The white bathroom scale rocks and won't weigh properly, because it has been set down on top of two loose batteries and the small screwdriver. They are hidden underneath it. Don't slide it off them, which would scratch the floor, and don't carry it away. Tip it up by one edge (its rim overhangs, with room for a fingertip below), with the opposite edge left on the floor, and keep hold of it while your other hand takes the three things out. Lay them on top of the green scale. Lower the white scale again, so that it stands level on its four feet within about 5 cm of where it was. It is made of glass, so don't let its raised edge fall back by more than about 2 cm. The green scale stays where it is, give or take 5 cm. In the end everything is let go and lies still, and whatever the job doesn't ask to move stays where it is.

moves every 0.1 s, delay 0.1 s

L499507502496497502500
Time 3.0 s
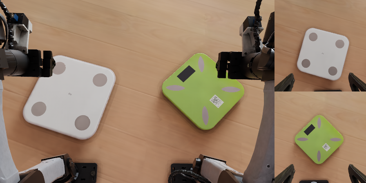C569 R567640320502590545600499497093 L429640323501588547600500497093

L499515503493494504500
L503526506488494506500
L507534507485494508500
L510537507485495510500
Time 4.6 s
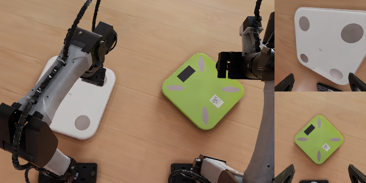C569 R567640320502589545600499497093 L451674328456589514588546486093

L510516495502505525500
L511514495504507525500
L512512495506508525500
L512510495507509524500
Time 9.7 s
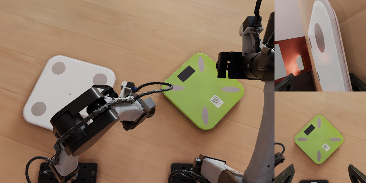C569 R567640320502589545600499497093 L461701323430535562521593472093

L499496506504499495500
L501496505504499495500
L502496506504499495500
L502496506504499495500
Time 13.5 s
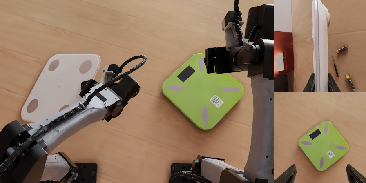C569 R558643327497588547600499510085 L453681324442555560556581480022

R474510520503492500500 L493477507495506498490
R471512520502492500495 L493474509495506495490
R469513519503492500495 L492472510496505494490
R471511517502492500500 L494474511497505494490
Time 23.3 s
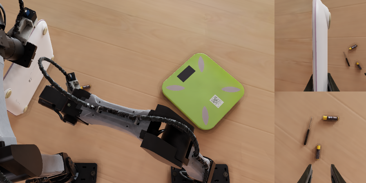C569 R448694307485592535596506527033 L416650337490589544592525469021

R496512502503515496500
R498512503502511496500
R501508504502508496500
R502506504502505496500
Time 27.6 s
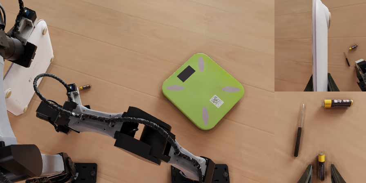C569 R446712306495592539598498519033 L415650337490589544592525470021

R501503498
R502503498
R502503498
R502503498
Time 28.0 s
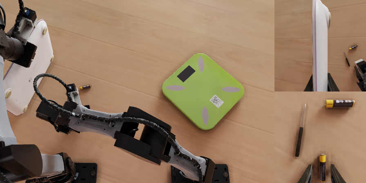C569 R445712306494592539598498520033 L415650337490589544592525470021

R502503498
R502503498
R502503498
R502503499
R503503499
R503503499499500499467
R502503499499500499467
R504502499500500498487
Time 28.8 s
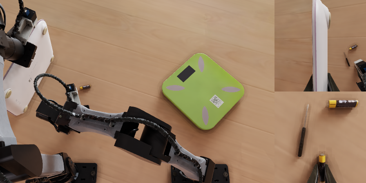C569 R444712306492592539598500521011 L415650337490589544592525470021

R505502499500500498492
R505502499500500498492
R504502499500500498492
R505502499
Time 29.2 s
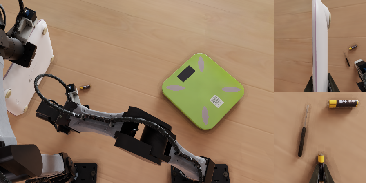C569 R444712306492592539598500521009 L415650337490589544592525470021

R505502499
R504502499
R504502499
R504502499
R504502499
R504502499
R504502499
R504502499
R504502499
R504502499
R504502499
R504502499
R503492499500500500492
R503481500501500502492
R504467502502499505492
R504452505503498508492
R507441517504497511492
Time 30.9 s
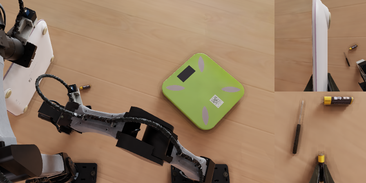C569 R448712305494593538598498521009 L415650337490589544592525470021

R508432528505497515492
R512438536506497514492
R515449537506498512492
R513461532505498510492
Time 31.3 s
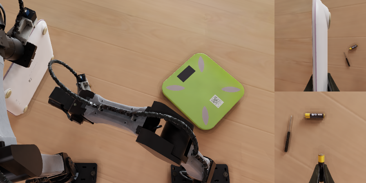C569 R457702312492593537598500522009 L415650337490589544592525470021

R514467529505497509492
R514465530506497510492
R511462530507497511492
R511460532508498511492
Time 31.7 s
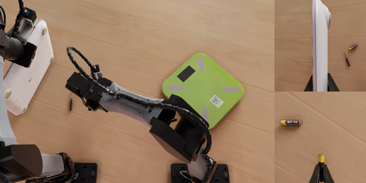C569 R469701318495594533598498522009 L415650337490589544592525470021

R513461532509497511492
R512464529509497511492
R515464528509498510492
R515463529510498511492
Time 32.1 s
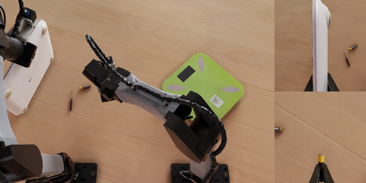C569 R480699324495595532598498522009 L415650337490589544592525470020

R512464527510497511492
R516464527510497510492
R518465527511497510492
R514466525511497509492
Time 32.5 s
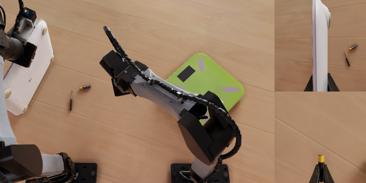C569 R491697329494595531598499522009 L415650337490589544592525470021

R517466524512498509492
R518466524512497509492
R515468522512497509492
R518467523513497508492
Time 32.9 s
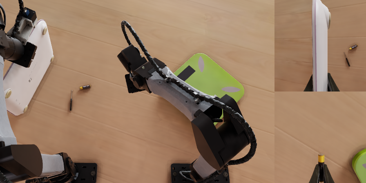C569 R503696331494595531598499522009 L415650337490589544592525470020

R520468522514497508492
R514468520513497508492
R518468521514498507492
R521468521515497507492
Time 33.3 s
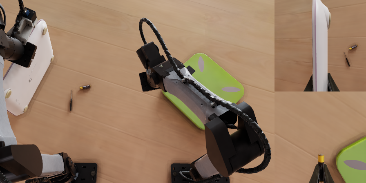C569 R514695332494595531598500522009 L415650337490589544592525470020

R516471518514497506492
R520470518515497506492
R521470518516497505492
R514472517515497505492
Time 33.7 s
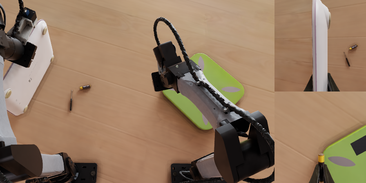C569 R524695331493594532598500522009 L415650337490589544592525470021

R519471517516497505492
R522472516516497504492
R528474511517496504492
R532473511517497502492
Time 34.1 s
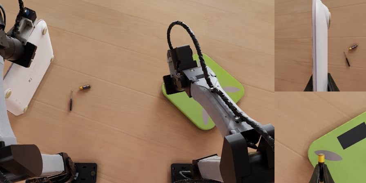C569 R534695329493594533598500522009 L415650337490589544592525470021

R529476510517496502492
R525477511517496501492
R516477514516496501492
R510482516514497501492
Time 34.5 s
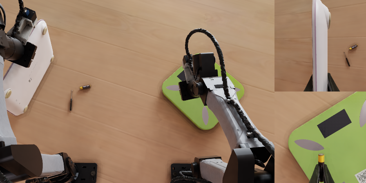C569 R547696324493593535598499521009 L415650337490589544592525470020

R506485519512498501492
R506488518510500501492
R506488519510501501492
R505488520510501501492
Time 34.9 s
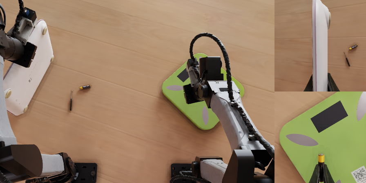C569 R550698323494594534598499521009 L415650337490589544592525470020

R503487520510500502492
R500487522510500502492
R499487523509499502492
R498489522509499501492
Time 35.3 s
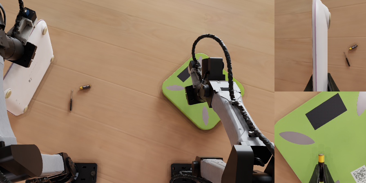C569 R552701322494595532598500520009 L415650337490589544592525470020

R498489522509500501492
R498487523510500501492
R498485524510500501492
R498483524511500501492
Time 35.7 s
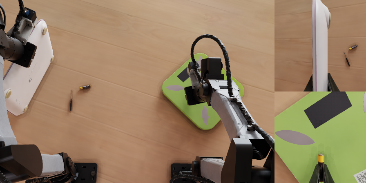C569 R552703321493596528598501520009 L415650337490589544592525470020

R498481524512500501492
R498480525512500501492
R498480525512500501492
R498481523511500501492
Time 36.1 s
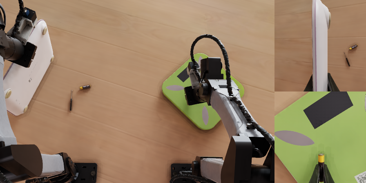C569 R552704322493596529598501520009 L415650337490589544592525470020

R499482519510500501492
R500486514508500501492
R500491507504500500492
R499497503
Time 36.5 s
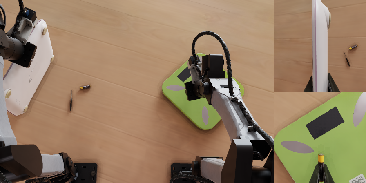C569 R551700327493593537598500521009 L415650337490589544592525470020

hold
R501502498
R501502498
R501502498
R501502498
R501502498
R501502498
R501502498
R501502498
R501502498
R501508498
R501513499
R500518499
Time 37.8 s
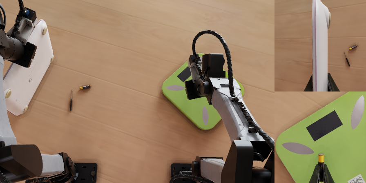C569 R551699328492592538598499521009 L415650337490589544592525470020

R500520498
R500518499
R500514500
R500510501
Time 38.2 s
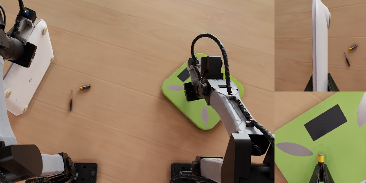C569 R551703327492593536598500521009 L415650337490589544592525470020

R500509500
R500507500501500500522
R500507499501500500522
R500507498500500500517
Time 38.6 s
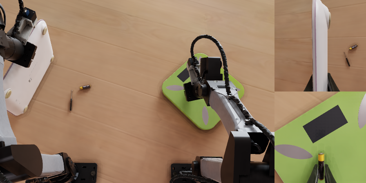C569 R551704328492592538598500521021 L415650337490589544592525470020

R500507497
R500505498
R500503499
R500495500503500500500
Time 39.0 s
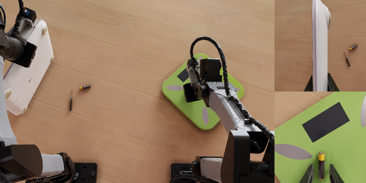C569 R551706327492592538598500521030 L415650337490589544592525470020

R500488501505500500500
R497476502509498500500
R494464504513495500500
R482460510513489500500
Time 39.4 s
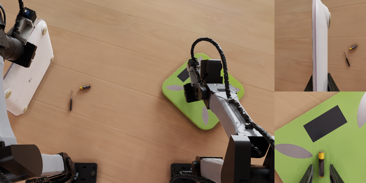C569 R551703328493590542598498521030 L415650337490589544592525470020

R471462515510483500500
R460470519505479500500
R456474523503477501500
R468485515501483501500
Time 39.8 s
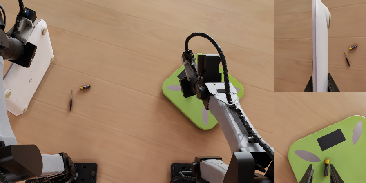C569 R544692333487585550594495533030 L415650337490589544592525470020

R467490511499483501500
R464490511499481501500
R467489511500483501500
R464488512500482501500
